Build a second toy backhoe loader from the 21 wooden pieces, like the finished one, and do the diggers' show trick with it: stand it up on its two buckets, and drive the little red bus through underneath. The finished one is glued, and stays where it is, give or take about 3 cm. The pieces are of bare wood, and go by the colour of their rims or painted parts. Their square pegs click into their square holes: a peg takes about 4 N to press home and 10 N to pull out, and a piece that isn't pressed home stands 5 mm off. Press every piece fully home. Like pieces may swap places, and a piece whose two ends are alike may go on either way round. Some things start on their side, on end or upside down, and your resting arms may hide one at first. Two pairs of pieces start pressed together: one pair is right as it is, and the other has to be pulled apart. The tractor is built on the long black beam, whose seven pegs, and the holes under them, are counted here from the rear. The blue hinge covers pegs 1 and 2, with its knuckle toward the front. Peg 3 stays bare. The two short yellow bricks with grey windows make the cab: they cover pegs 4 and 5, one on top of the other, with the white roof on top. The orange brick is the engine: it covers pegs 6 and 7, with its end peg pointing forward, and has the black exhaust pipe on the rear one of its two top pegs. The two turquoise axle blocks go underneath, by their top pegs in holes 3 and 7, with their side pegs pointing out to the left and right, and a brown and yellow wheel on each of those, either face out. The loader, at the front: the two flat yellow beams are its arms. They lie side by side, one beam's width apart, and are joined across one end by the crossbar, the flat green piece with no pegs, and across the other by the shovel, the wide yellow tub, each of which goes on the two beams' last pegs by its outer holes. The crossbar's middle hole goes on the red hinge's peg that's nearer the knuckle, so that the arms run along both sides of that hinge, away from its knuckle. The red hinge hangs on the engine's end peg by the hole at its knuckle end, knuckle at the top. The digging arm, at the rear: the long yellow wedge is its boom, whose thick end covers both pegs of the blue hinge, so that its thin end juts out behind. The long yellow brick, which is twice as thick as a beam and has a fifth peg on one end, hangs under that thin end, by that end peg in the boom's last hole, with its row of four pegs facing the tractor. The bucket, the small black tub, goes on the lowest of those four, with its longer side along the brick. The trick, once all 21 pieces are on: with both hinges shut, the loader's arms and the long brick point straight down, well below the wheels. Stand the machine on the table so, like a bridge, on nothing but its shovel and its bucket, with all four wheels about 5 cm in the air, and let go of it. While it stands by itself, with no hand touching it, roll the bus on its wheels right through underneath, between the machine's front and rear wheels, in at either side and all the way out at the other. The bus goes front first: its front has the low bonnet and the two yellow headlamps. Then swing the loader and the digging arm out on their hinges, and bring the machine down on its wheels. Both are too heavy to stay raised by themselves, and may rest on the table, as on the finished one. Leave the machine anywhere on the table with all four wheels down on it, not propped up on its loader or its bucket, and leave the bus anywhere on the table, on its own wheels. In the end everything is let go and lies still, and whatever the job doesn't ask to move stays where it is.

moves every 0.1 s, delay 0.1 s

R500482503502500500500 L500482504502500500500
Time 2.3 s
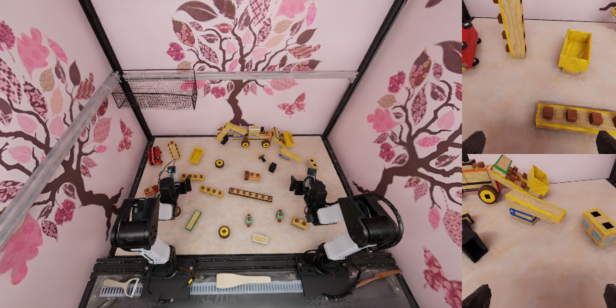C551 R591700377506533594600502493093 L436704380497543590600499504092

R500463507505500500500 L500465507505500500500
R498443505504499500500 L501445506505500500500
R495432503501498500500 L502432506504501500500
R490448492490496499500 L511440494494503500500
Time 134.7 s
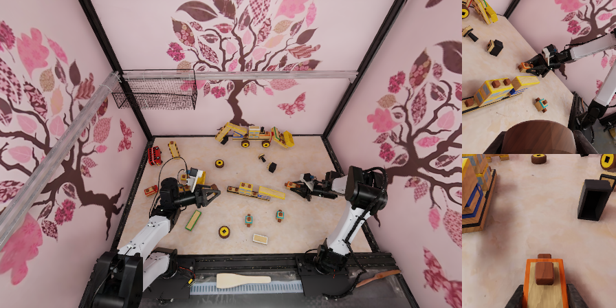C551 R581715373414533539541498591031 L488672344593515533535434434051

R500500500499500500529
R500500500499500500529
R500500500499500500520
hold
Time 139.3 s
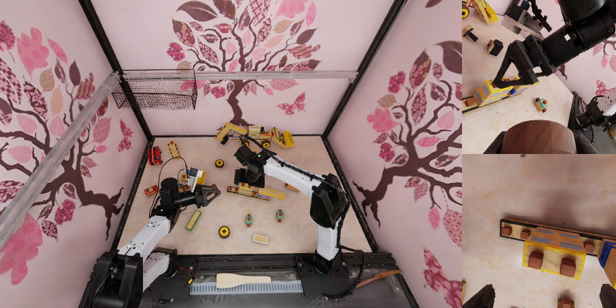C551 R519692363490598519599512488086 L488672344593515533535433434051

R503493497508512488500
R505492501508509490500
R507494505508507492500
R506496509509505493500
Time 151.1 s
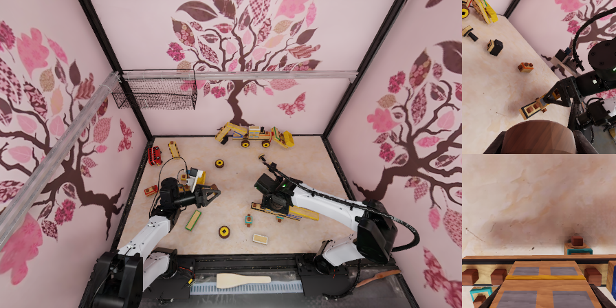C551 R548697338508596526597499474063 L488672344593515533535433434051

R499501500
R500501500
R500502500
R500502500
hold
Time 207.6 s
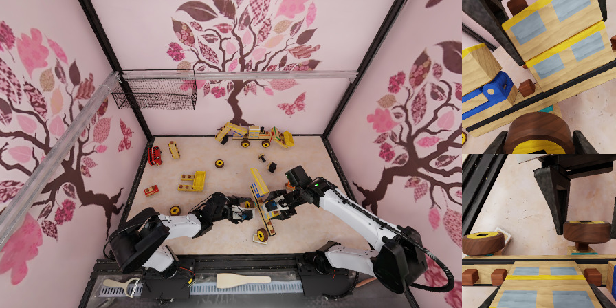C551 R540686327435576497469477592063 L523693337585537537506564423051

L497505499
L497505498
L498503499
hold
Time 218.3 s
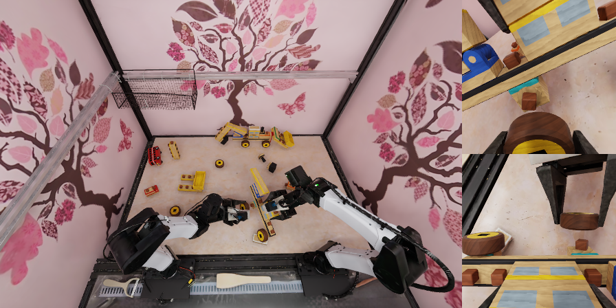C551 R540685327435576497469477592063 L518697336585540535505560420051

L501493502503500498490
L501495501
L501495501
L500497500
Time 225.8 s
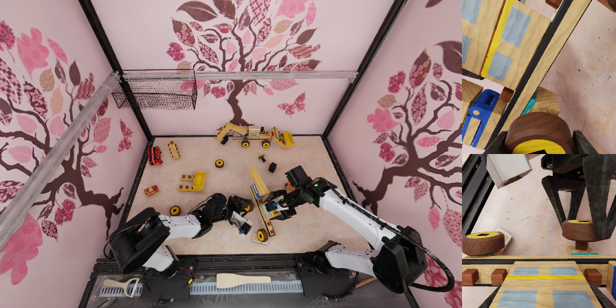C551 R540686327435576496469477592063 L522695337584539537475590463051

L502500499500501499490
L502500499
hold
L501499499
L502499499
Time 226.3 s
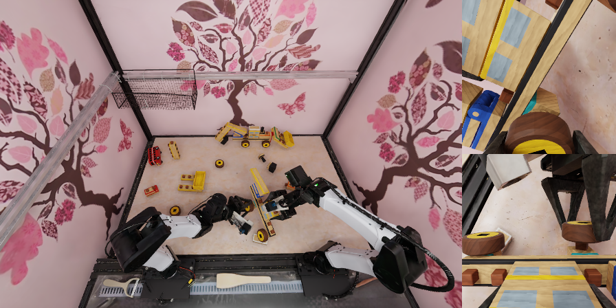C551 R540686327435576496469477592063 L522695337584538537476590463051

L502500499
L502501499
L502501500
L502500500
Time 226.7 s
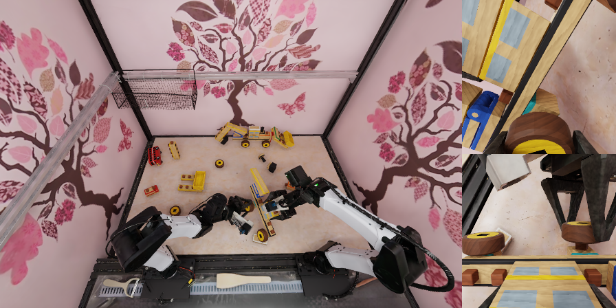C551 R540686327435576496469477592063 L523695337584539537475590463051

L502499500
L503498500
L503498500
L503498500
L503498501
L503498501
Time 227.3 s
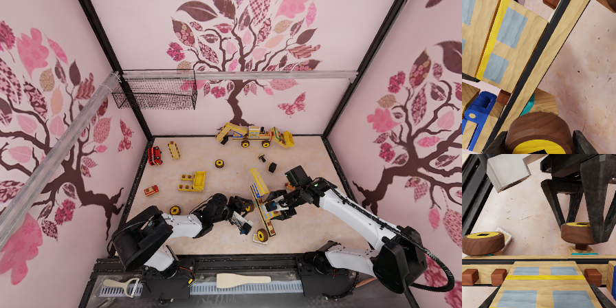C551 R540686327435576497469477592063 L523695337584539537475590463051

L503499501
L503499500
R498499499 L507496503501500498490
R497498498500499501490 L512491507502500497490
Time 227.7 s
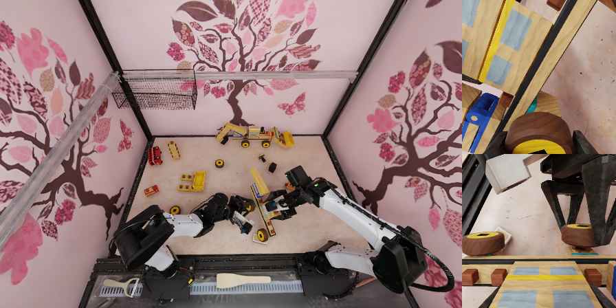C551 R540686327435576497469477592063 L524695337585538537475590463051

R497497498500499502490 L508496504501500498490
R495496498500498503490 L502501500501500499490
R493494496500497505490
R491492496500496506490
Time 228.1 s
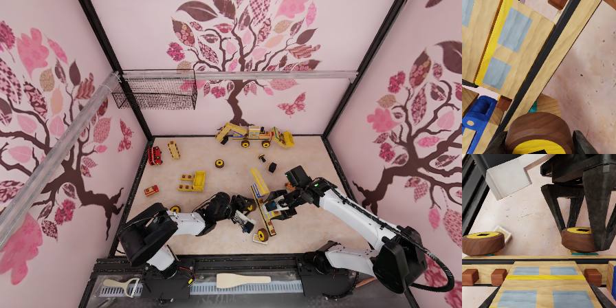C551 R541686327436577497469478592063 L525696338585539536475589462051

R489490495500495508490
R487487494500494509490 L500499499
R487487494500494509490
R487488494500494509490
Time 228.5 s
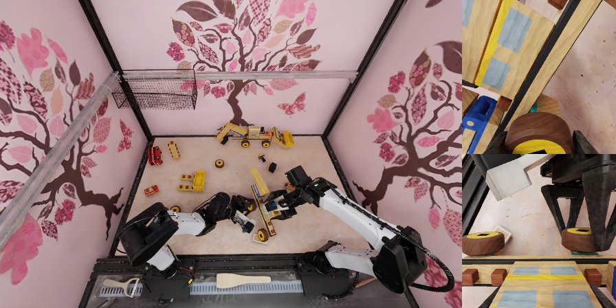C551 R541686327436577497469478592063 L525696338585539537475589462051

R487487494500494509490
R487488494500494509490
R487488494500494509490
R487488494500494509490
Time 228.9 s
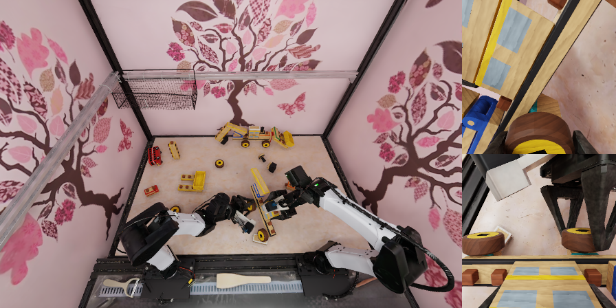C551 R540686327436576497469478592063 L525696338585538537476590463051

R488488494500495509490
R488489495501495508490
R490490496501496507490
R490490496501496507490
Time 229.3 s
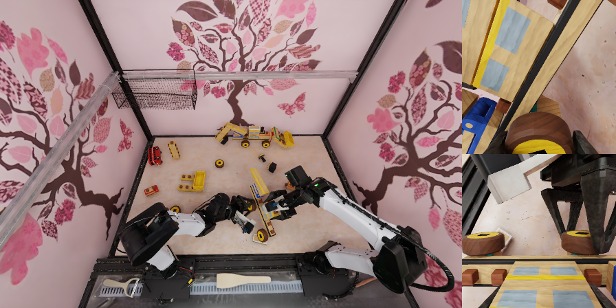C551 R540686327435576496469477592063 L525696338585538537476590463051

R493493498500497505490
R496496499500498503490 L499500501
R498497500500499502490
R500499501500500501490 L498500502
R501500501500501500490 L498500502500499501490
R501500501 L496499500
R502501502 L493498499
R502501502 L492497499
R502501502 L493498499
R503502502 L494499500
R503503503 L495500501
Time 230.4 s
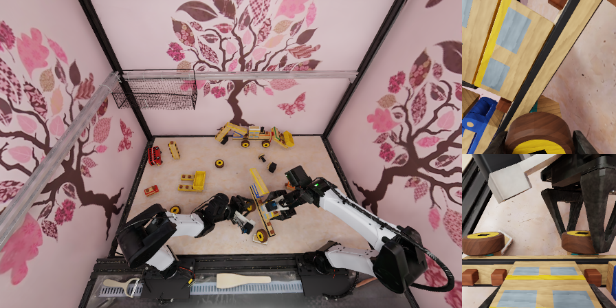C551 R540685327434575496468477592063 L525695337585537537476590463051

R503503503501502498490 L495500501
R503503503 L495500501
R504503502500502498490 L496500500
R504504501500502497490 L497502499
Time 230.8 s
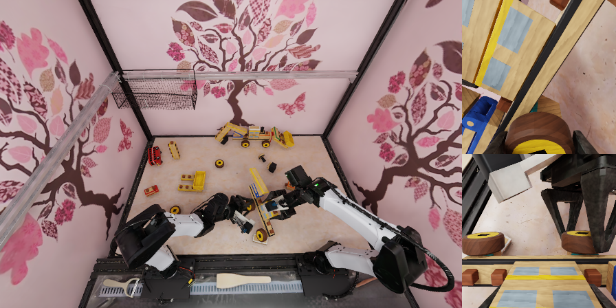C551 R539685327433574496468476592063 L524695338585537538477590463051

R505504501500502497490 L498502499
R505504501500502496490 L498503500
R505504501500502496490 L499503500
R505504501500502496490 L499503499
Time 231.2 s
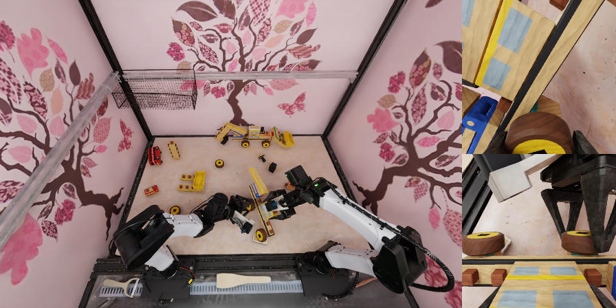C551 R539685327433574496468476592063 L524694338585537538476590464051

R505504501500502496490 L499503499
R505504501500502497490 L499503499
R505504501500502497490 L499503500
R505504501500502497490 L499503499
R504504500500501497490 L499502499
R504504500500501497490 L499502499
R504504500500501497490 L499502500
R504504500500501497490 L499502500
R504503500500501497490 L499502499
R504503500 L499502499
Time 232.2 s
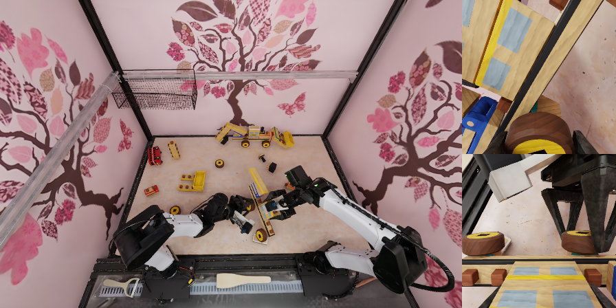C551 R539685327433574496468476592063 L524694338585537538476590464051

R503503501 L499502500
R503503501 L499502500
R503503501 L499502500
R503503501 L499502500
R502502500
R495491506497505502490 L506498502500501499490
R488479512495509505490 L512494504501501498490
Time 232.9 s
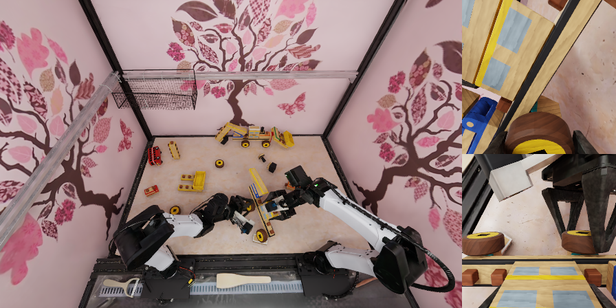C551 R539685326433574496468477592063 L524695337585538537476590464051

R488479513491515503490 L512494505501501498529
R489483515488519501490 L510495506501500498529
R489486515486521501490 L508496505501500498521
R487488510483520503490 L508494505
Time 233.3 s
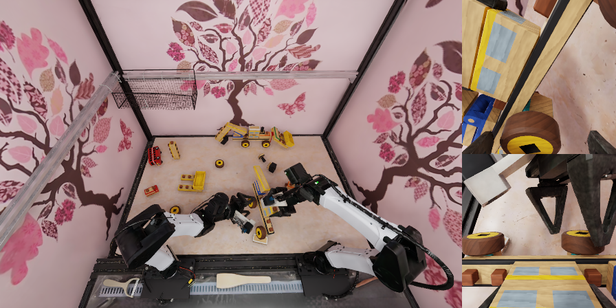C551 R540683330438579501484487598063 L525695338585538537476590464078

R487488508482520504490 L496491501502499498500
R486487506482520504490 L484487497
R485486506483520504490 L473484492502498499500
R484486505483520504490 L467484488
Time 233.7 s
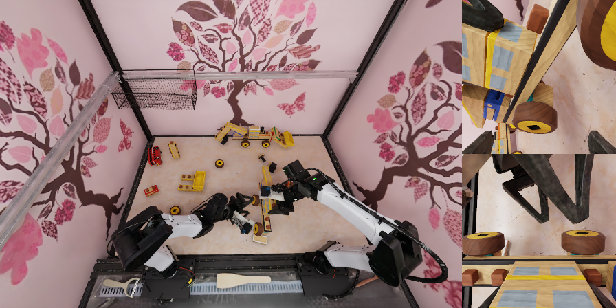C551 R541683333443582502507503600063 L521692336585536538477591465078

R484487505484519504490 L463494494497493506500
R484488505484520504490 L459507499492489512500
R484489505484520504490 L458513505489485516500
R484489505484520504490 L456516510488482518500
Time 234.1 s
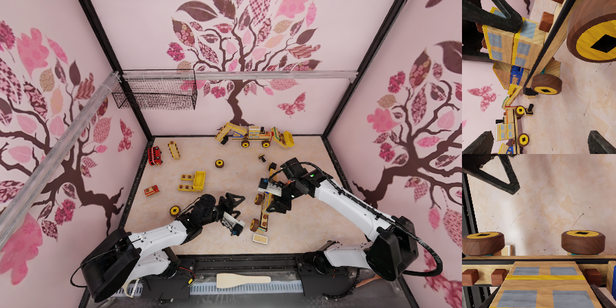C551 R541683334447585502530517594063 L510687334581539543477589462078

R484488505484521503490 L454518511487480519500
R484488505485521503490 L453515512487479518500
R484489504485521503490 L451514511486479518500
R484490504485522503490 L450515509485479518500
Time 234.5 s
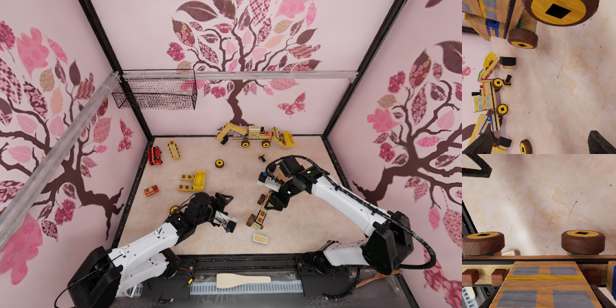C551 R540683336452588502549526583063 L499691336567555550471581449078

R484491503487519504490 L456513507486482515500
R484490503490515505490 L463512504488485512500
R484490502492512505490 L469510503489487510500
R484489503492511505490 L472508504490488509500
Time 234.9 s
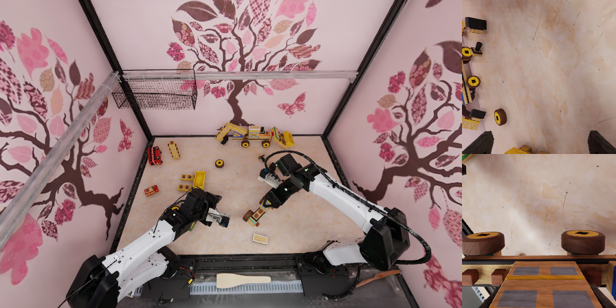C551 R541683338456590502568532566063 L485697338548572550469567433078

R483490504491514504490 L466505507489486510500
R484490504490517504490 L458507508487484512500
R484491502492513505490 L467505505489487510500
R484492502491514504490 L465507503488488511500
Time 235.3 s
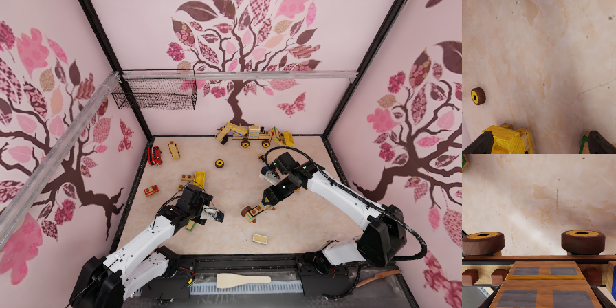C551 R541683339460591502579534552063 L475699340534581548474557422078

R484492503490516504490 L462509502486488511500
R483491503492513504490 L467506503489490509500
R484492503492515504490 L464506502488490510500
R485492503491517503490 L462507501486490510500
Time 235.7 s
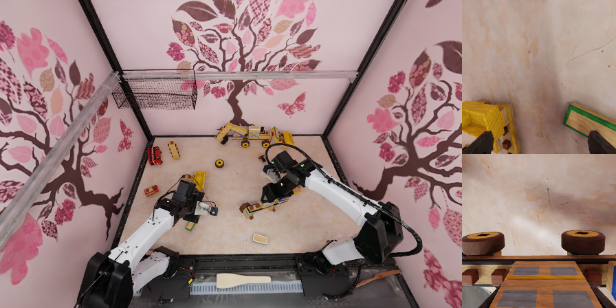C551 R540683340463593502587534536063 L466702341523588541480545413078

R485492502492513504490 L469505501488492509500
R485492503492515504490 L465507500486491509500
R485493502492516504490 L462508497484491509500
R484493502493514504490 L466507498486492508500
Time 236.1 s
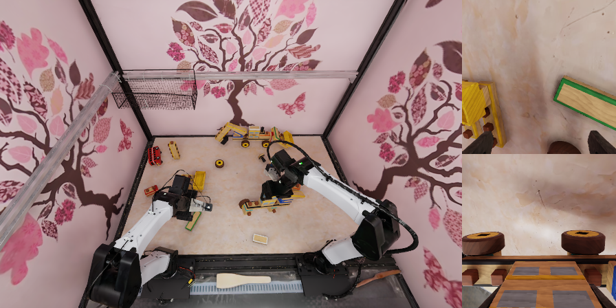C551 R541683341466594502592533521063 L457704342514594532486534407078

R484493502492515503490 L463508497484492508500
R484494503492517503490 L462509495482492508500
R485494502493514503490 L468507495484494507500
R486494502493515503490 L467507494484493506500
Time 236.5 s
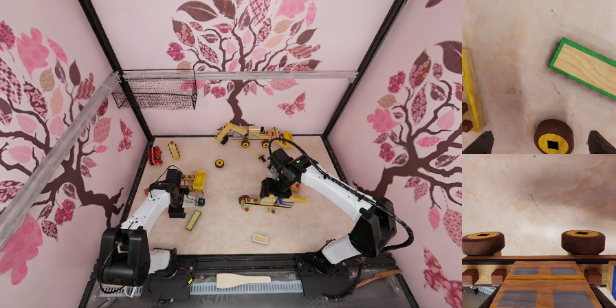C551 R540683343470595502595530501063 L444707344505598518498518402078

R486494501493515503490 L471506492485495505500
R485494501493514503490 L472506492484495504500
R485495500494510504490 L478504491487497504500
R486496500494511504490 L487506490490499503500
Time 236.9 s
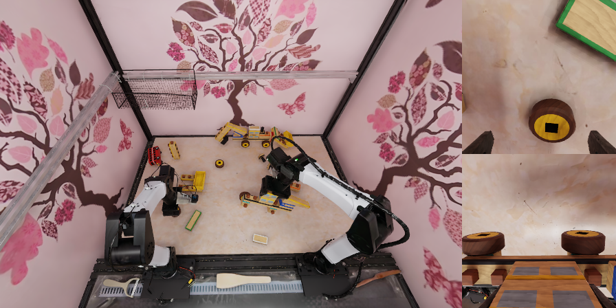C551 R541683344473596502595527485063 L437709344502600508504508400078

R487497499494512503490 L492509489491500503500
R487497499494512503490 L492512490492500502500
R486497499494510503490 L492512490492500502500
R487498500493514502490 L493508491494500502500
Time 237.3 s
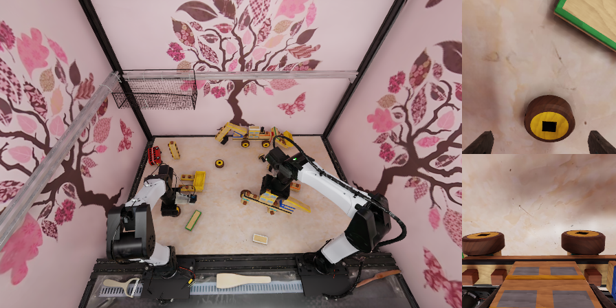C551 R541683344476597502593524472063 L436711344501600505504505400078

R487499501492518501490 L495506490494500502500
R488500501491522499490 L496505490494500502500
R489501500491524499490 L496505489494500502500
R490502500491525498490 L496505489494500502500
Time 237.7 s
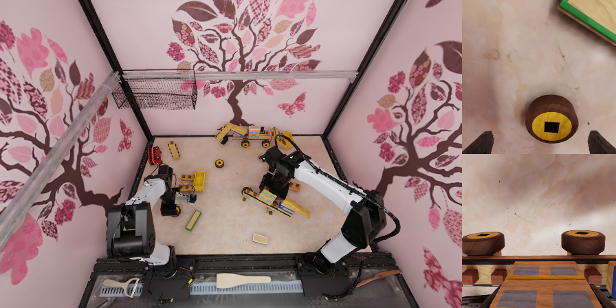C551 R541684346481598500587517453063 L435712344501600505504505400078

R490502499491526498490 L496505489494500502500
R490500498493519500490 L497504490495500501500
R489499497495512502490 L499502492496500500500
R489498496497505503490 L500501495
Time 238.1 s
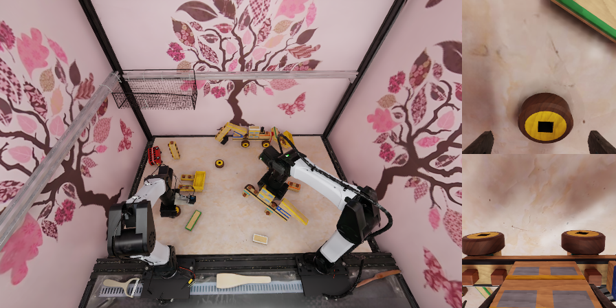C551 R541685347485599500576511437063 L434713342499600501504501400078

R488497496497502504490 L501500498
R488497496497500504490
R488497495497500504490
R489498496498499504490
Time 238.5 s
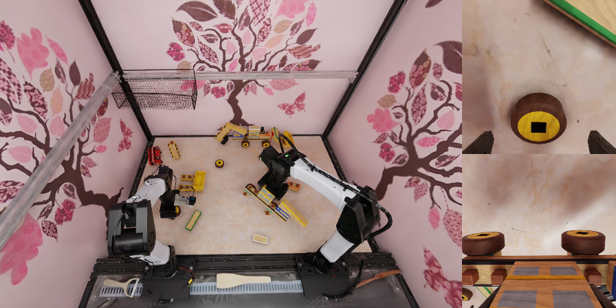C551 R541685347486599500574511434063 L434713341499600499504499400078

R492499496498499503490
R494500497498499503490
R496500499
R498500500
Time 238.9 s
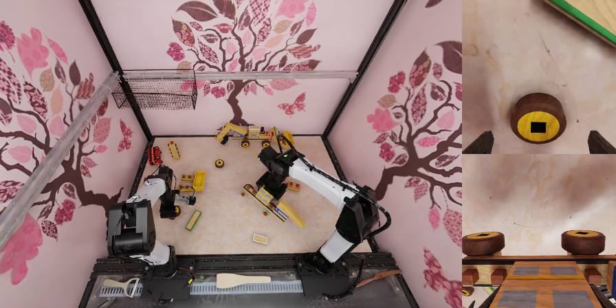C551 R539685346483599498574511434063 L434713341499600499504499400078

hold
hold
hold
hold
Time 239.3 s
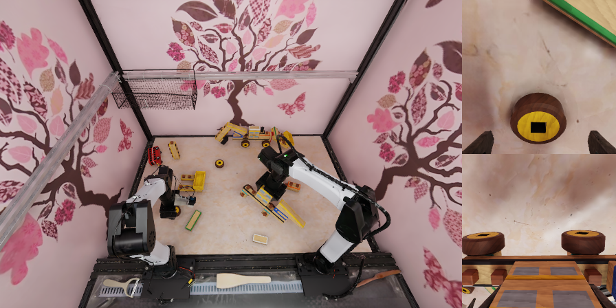C551 R539685346483598498574511434063 L434713341499600499504499400078

L501504501501501500500
L501508501
L501508501
L501510500
L501510501
L501510501
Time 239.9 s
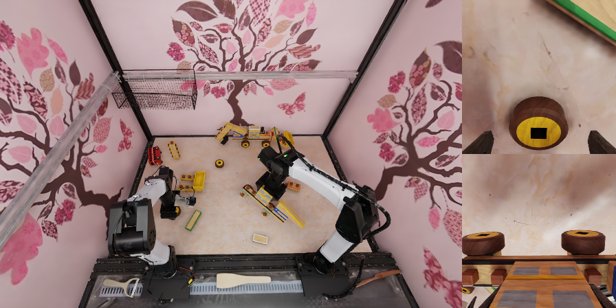C551 R539685346483598498574511434063 L434715341499600499504499400078

L501510500
L501510501
L501508501
L501506501
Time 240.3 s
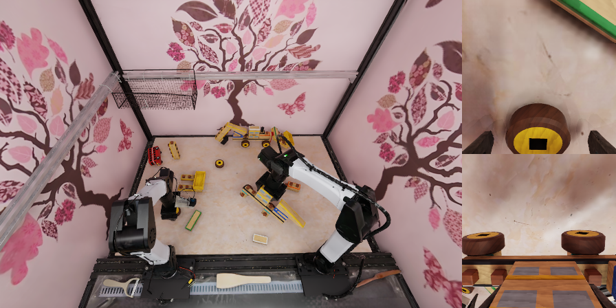C551 R539685346483598498574512434063 L434717341499600499504499400078

L501505501
L501504500
L501504499
L501504499
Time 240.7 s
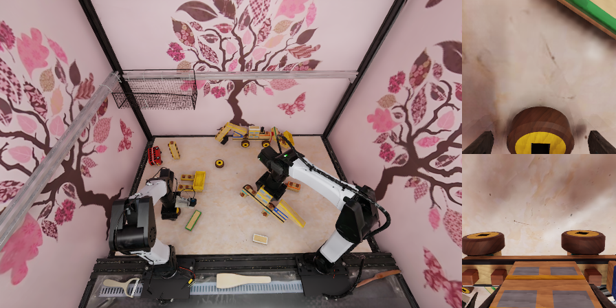C551 R539685346483598498574512434063 L434718341499600499504499400078

L501504499
L501503500
L501502500
hold
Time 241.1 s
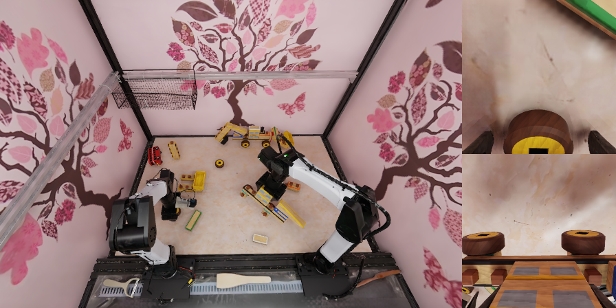C551 R539685346483598498574512434063 L434719341499600500504500400078

L500501500500501500460
L500500500500501500460
L500500500500500500476
L500500500500500500487
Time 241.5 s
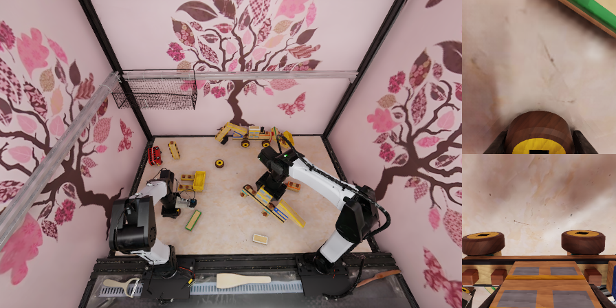C551 R539685346483598498574512434063 L434719341499600500504500400051

L500500500500500500487
L500500500500500500487
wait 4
L500485505502500500490
L499470510505500500490
L512467507509503501490
L525466504514506502490
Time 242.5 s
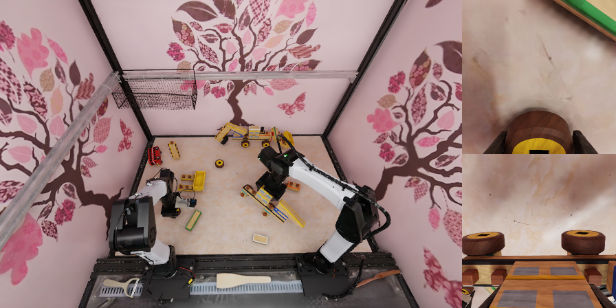C551 R539685346483598498574512434063 L435715342499600502503502400051

L538473500518508503490
L540482497519507502490
L524489501515502502490
L523487509518500500490
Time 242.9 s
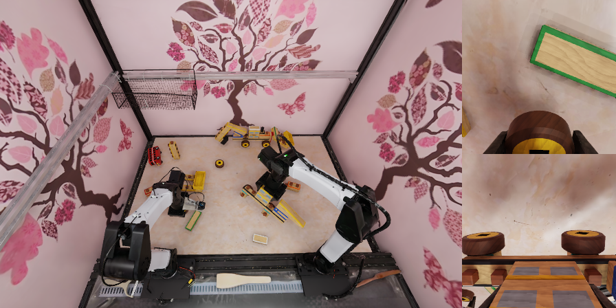C551 R539685346483598498574512434063 L449709339500598517487517402051

L528483514521501499490
L523485512518500499490
L527482514520501497490
L529481515522501495490
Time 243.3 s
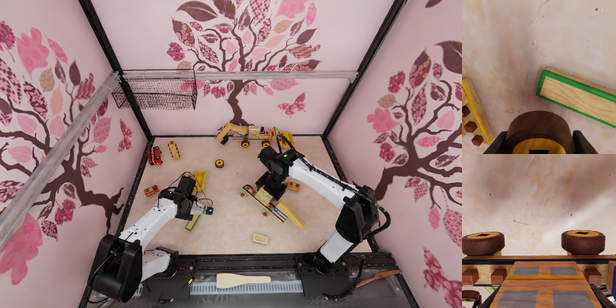C551 R539685346483598498574512434063 L456707340502596529482529406051

L524483513519500496490
L529479515521501493490
L533477517523501491490
L526480516520500492490
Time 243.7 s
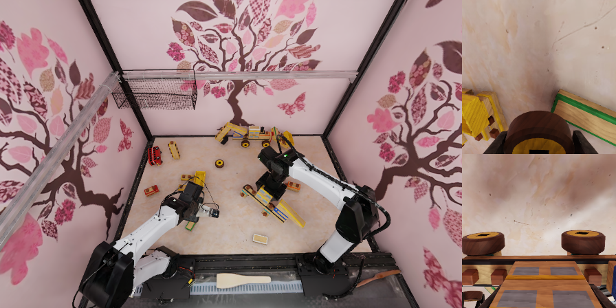C551 R539685346483598498574512434063 L466705340509589544476545414051

L532476516522501489490
L535473518523501487490
L529475517520500488490
L534473517520501486490
